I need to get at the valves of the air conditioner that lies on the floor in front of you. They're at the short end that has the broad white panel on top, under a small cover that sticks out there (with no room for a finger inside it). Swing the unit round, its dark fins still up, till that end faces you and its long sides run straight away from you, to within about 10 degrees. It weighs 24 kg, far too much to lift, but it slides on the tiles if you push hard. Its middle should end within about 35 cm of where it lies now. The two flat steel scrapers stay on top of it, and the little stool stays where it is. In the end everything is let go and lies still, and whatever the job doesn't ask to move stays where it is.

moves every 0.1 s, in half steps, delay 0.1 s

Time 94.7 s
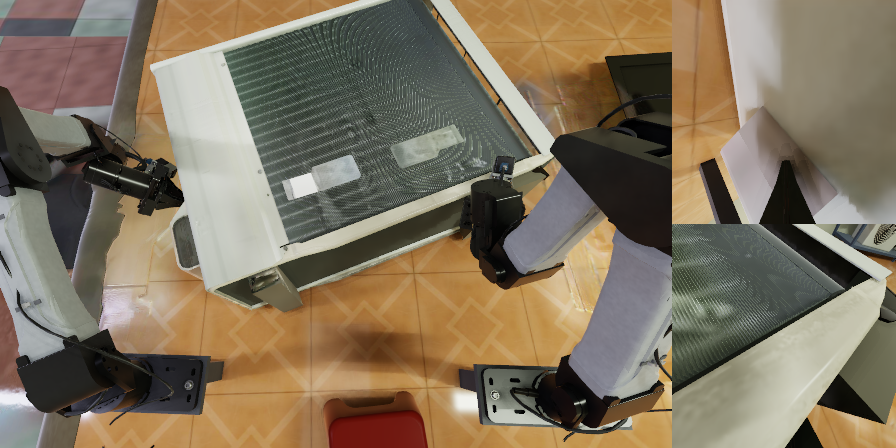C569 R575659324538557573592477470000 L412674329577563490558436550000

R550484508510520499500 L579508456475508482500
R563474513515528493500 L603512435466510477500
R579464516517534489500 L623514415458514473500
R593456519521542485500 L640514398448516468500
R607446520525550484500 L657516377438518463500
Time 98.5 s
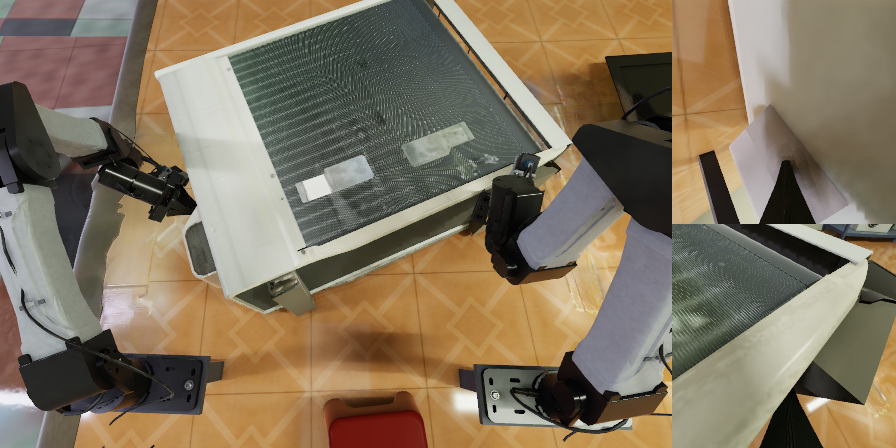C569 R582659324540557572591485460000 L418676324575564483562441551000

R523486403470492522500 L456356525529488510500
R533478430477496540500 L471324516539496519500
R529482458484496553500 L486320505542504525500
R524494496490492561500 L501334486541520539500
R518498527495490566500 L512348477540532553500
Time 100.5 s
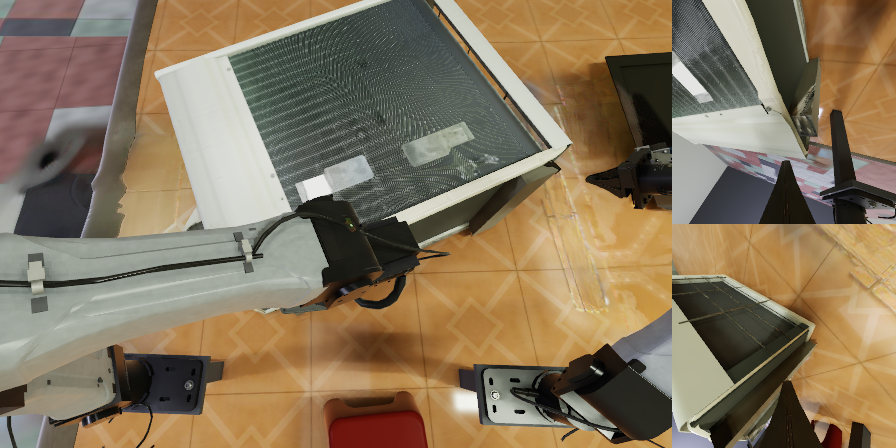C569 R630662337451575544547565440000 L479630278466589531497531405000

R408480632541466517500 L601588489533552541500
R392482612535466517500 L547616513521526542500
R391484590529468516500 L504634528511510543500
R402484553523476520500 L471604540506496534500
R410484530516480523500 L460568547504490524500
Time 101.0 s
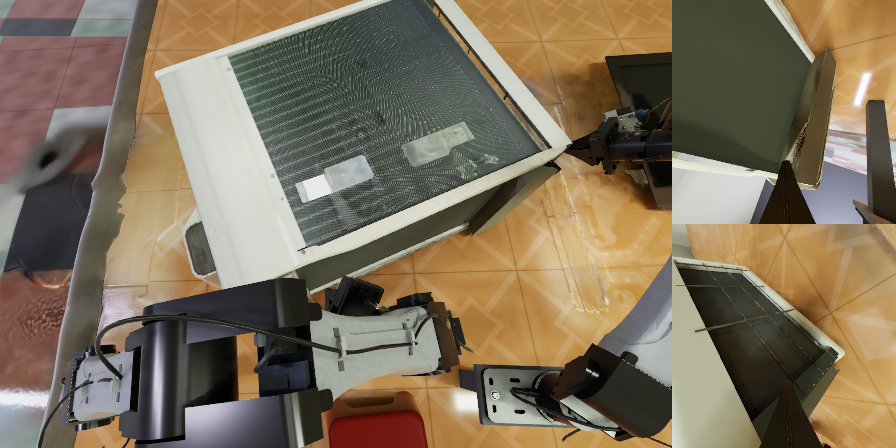C569 R620664356444571544556571456000 L489653275450571550461533414000

R417482514512484525500 L465528546505488512500
R421482506512486525500 L467516538503490508500
R420482500510486527500 L468514526503494510500
R424478500510486527500 L463514517501496512500
R437468507514488525500 L463514511501498512500
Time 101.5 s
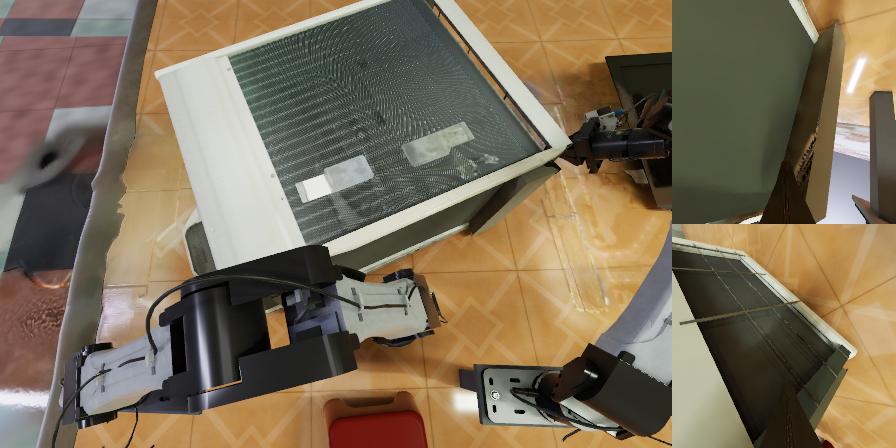C569 R613666356441571540556571457000 L482658281441567545465530411000

R443466510514490523500 L465512510501500512500
R447466508514490523500 L477510508503500508500
R447464508514490523500 L487510509504502506500
R449464510516490523500 L487510507
R449464512516490523500 L489510507
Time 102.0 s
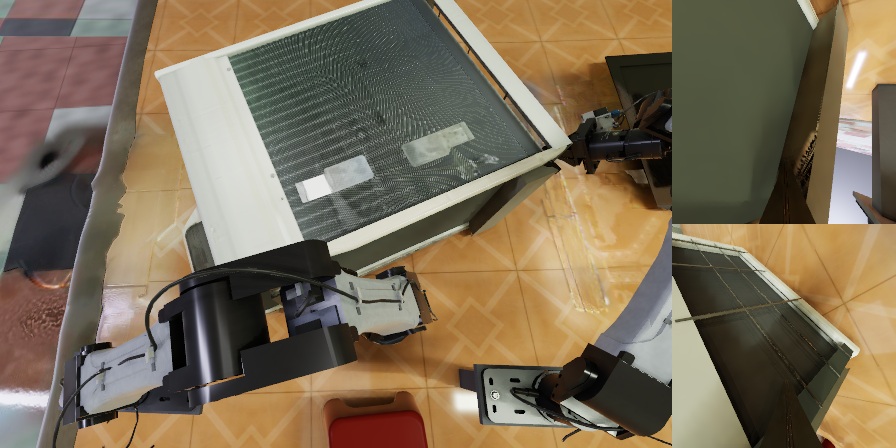C569 R612666356441571539556571457000 L478658281438564545465528411000

R447464512516490523500 L489510507
R449464512516490523500 L489510507
R449464510514490523500 L489510507
R449464510514490523500 L489510507
R451464514517490521500 L490510505
R451464516518490521500 L490510503
R451464514517490521500 L492508499
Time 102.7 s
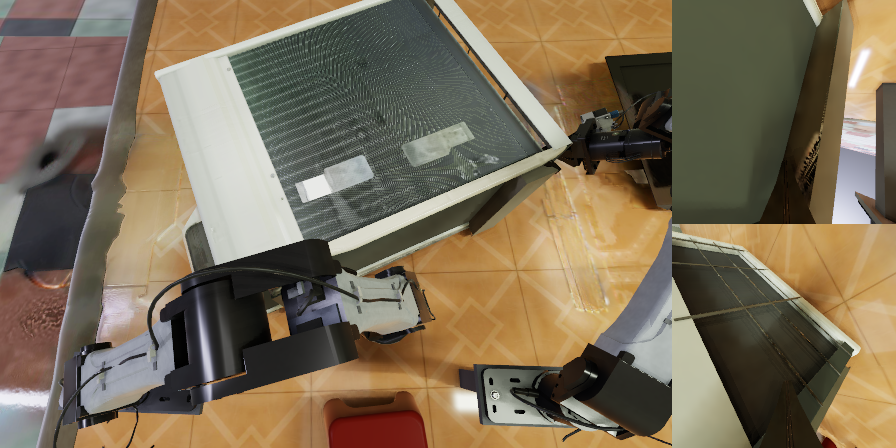C569 R612666356440570539556571457000 L478658282438563546463529412000

R451464514517490521500 L492508497
R451464514517490521500 L492506497
R451464514517490521500 L492506497
R451464514517490521500 L492506497
R451464514517490521500 L492506497
R455464513517492521500 L492506497
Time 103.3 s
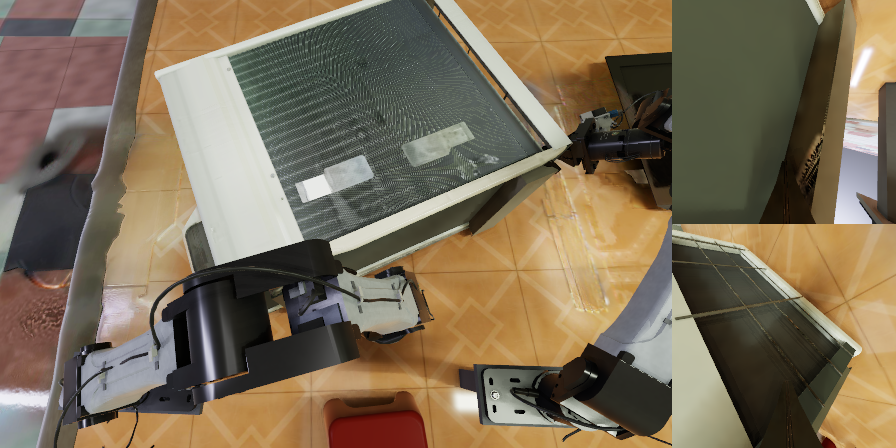C569 R611666356440570539556571458000 L478659282438563547463529412000

R465468510513494519500 L492506495
R479470509511498515500 L494506496
R483470509511498515500 L494506496
R483470509511498515500 L494506496
R483470509511498515500 L494506496
R483470511513498515500 L494506496
R483470511513498515500 L494506496
R483470509511498515500 L494506496
R483470509511498515500 L494506496
R483470511511498513500 L494506496
R483470509511498513500 L494506496
R483470509511498513500 L494504496
R479472507505500508500 L493506489
R478472504502500502500 L491508483496500500500
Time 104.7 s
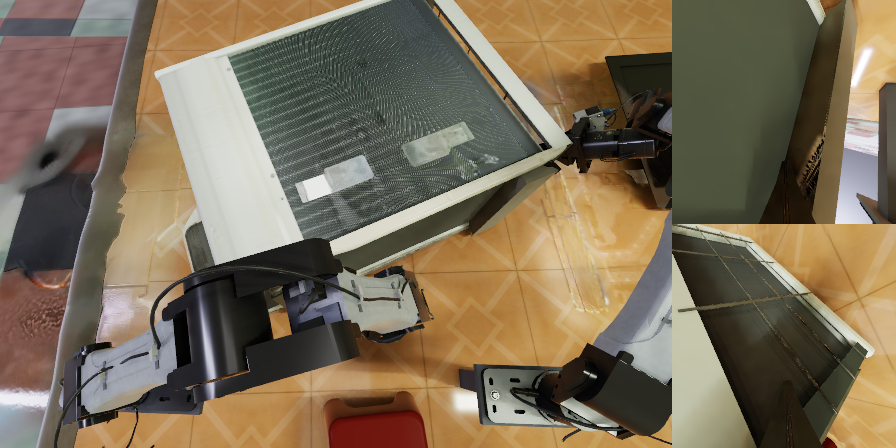C569 R608665356437567538555574461000 L478659283438563547463529412000

R452474503499496510500 L476512478491496507500
R423474504499490520500 L456512473487494515500
R383476504500484532500 L431514463480488525500
R344476501499478544500 L405516453473482534500
R310474496498474554500 L382518441469476542500
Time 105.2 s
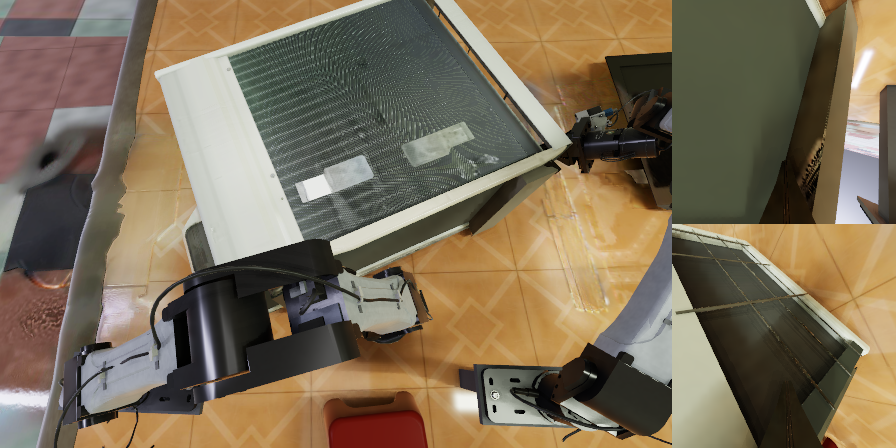C569 R608665356439569538556572458000 L478659283439563548463530412000

R278474490496468562500 L357518431462470551500
R262474487495464566500 L347518425460466553500
R500500500500500500500 L500500500500500500500
R500500500500500500500
R483494507502496506500 L504500500
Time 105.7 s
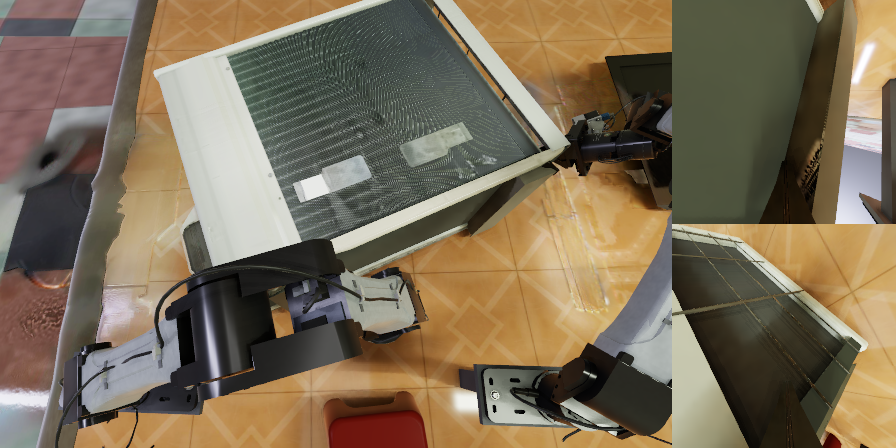C569 R608667354439571536555570455000 L476660283437561548461528412000

R487490509505498510500
R491490511505498508500
R491490511507498509500
R491490513507498509500
R491492513507498509500
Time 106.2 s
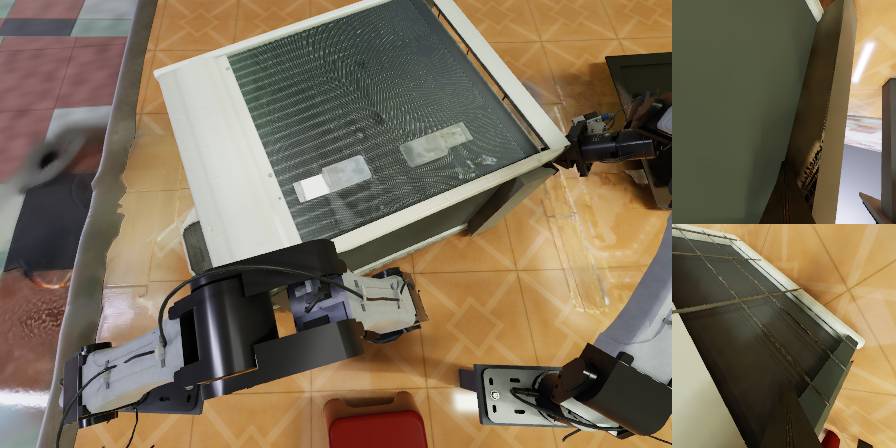C569 R608667354440572534556569454000 L476660283436561547461527412000

R491492513507498509500
R491492513507498509500
R491492513507498509500
R491494513507500509500
R491494513507500509500
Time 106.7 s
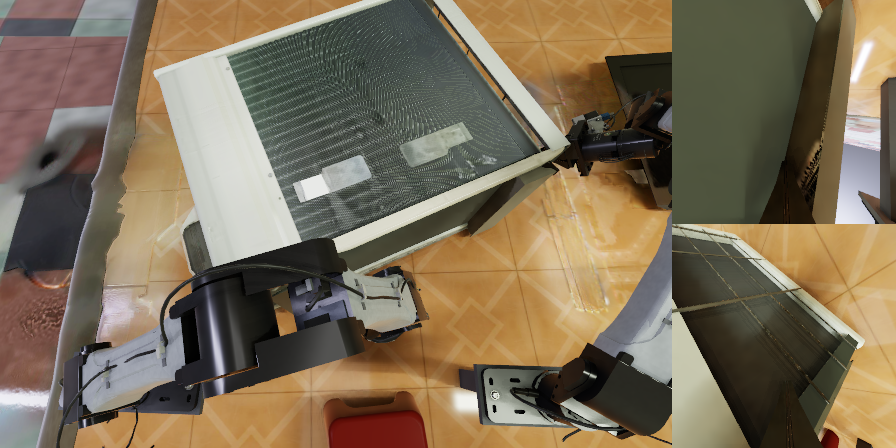C569 R608666354439572534556569454000 L476660283436561547461527412000

R489494511505500510500
R483494511507498511500 L496500498498500502500
R477494510507498513500 L490502495498498504500
R453492511507494521500 L473506488493494510500
R429492509506490527500 L455510483489492515500
R393490508505486536500 L426514469482486525500
R357486506503480546500 L399516457473480536500
R326484499502476556500 L376516445469472544500
R298482495499472564500 L352516433462466551500
R284482490497470566500 L341516426458464557500
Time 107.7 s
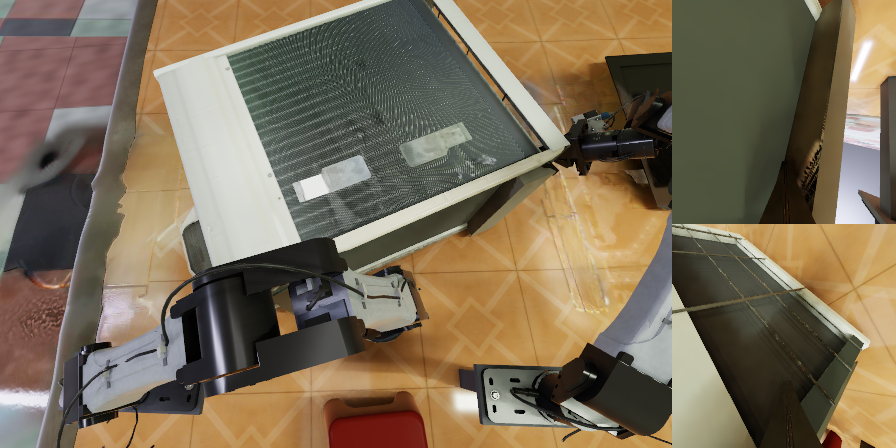C569 R606666354438570535555571455000 L475660283435560546461526412000

R272482485495470572500 L332514418456460559500
R273482481492472576500 L334512412456460557500
R277482478492474576500 L340510406456458553500
R281482472492478576500 L345506402456460549500
R288480463490480576500 L349504401459460543500
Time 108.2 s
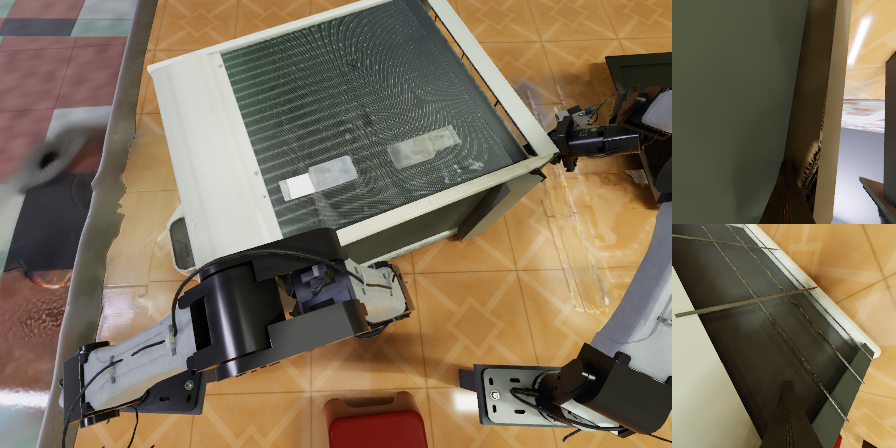C569 R598665355432567531554574460000 L466660283426553542461518410000

R300476461489482569500 L357502401459460539500
R500500500500500500500 L500500500500500500500
R500500500500500500500
R493502508 L506502496
R491500513504498506500 L502504496
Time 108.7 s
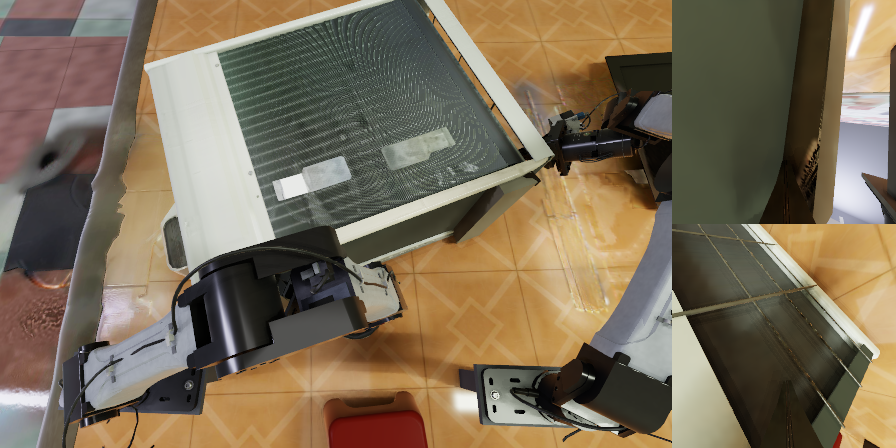C569 R596667354433568529555573459000 L464660283424550542460515410000

R491498513505498508500 L502504496
R491502511503498508500 L502504496
R491504509503500508500 L502504496
R491504509505500508500 L502504494
R491504507503500508500 L502504494
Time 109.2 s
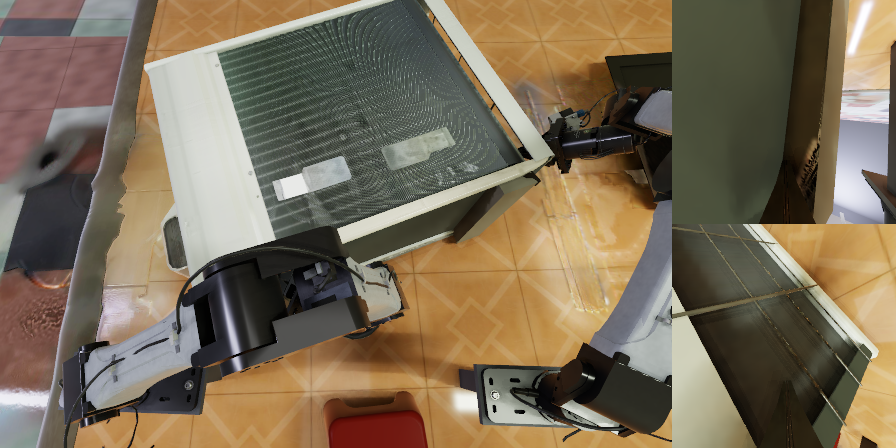C569 R596666354433568528556572459000 L464660283424549542460514410000

R491504507503500508500 L502504496
R499504520503508510500 L502504496
R506502531503514512500 L502504496
R500496552499526520500 L502504496
R493490566492534527500 L502504496
R477482572490536533500 L502504496
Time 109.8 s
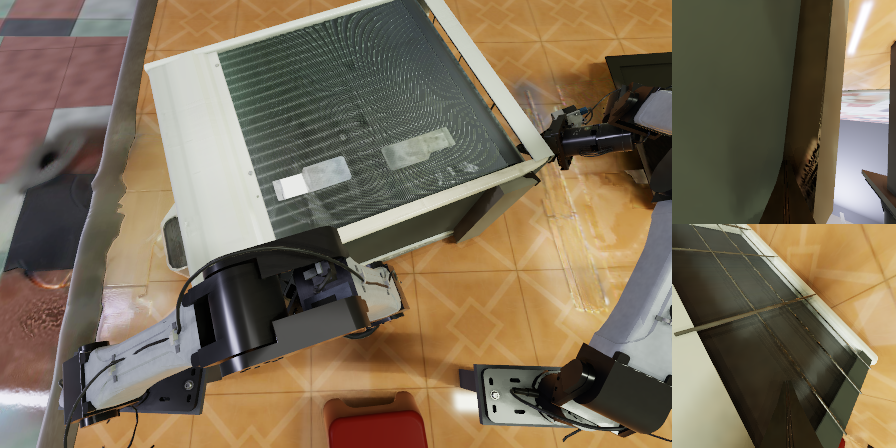C569 R598666358435568533553572456000 L464660283424549542460514410000

R461478571487534537500 L502504496
R452482551490522533500 L500504496
R452488531492512527500 L500504496
R461494513494504522500 L500504496
R468496504497500520500 L500504496
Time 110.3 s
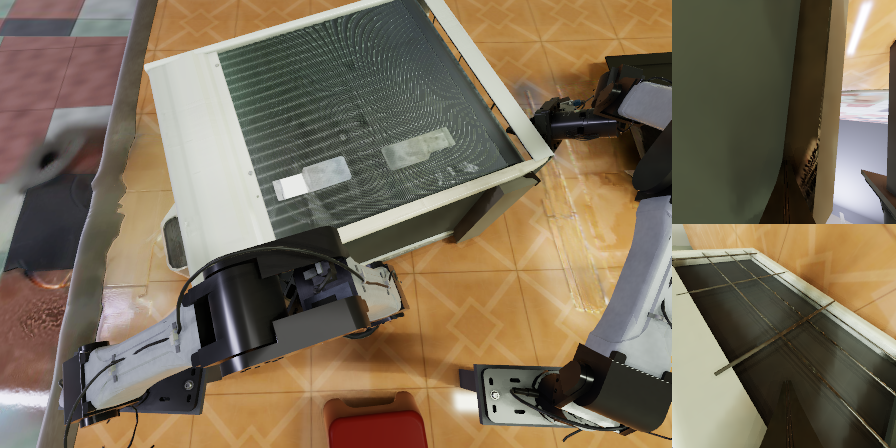C569 R593663368434564539539574445000 L464660283424549542460514410000

R478496502499500516500 L500504496
R482496503501500516500 L500504496
R484498503501500514500 L500502496
R486498503501500514500 L500502496
R486498503503500514500
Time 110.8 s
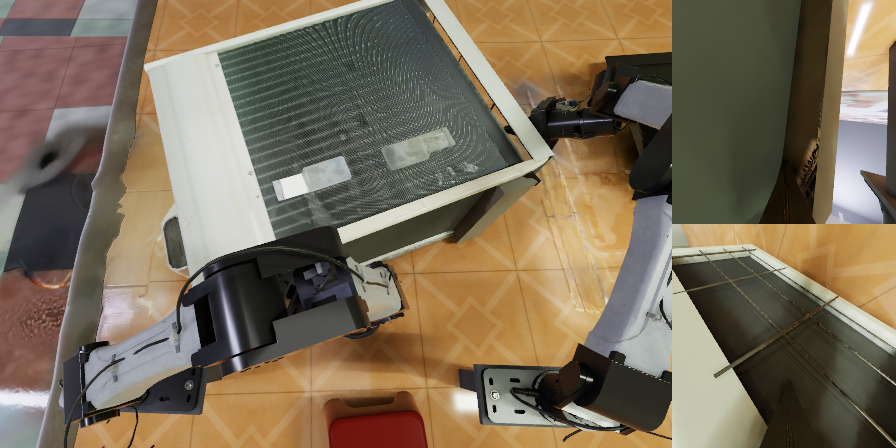C569 R591663368434564539538573444000 L464660283424549541460515409000

R486498503503500514500
R486498503501500514500
R484498501501500514500
R484498501501500514500
R484498501501498514500
R484498501501498514500
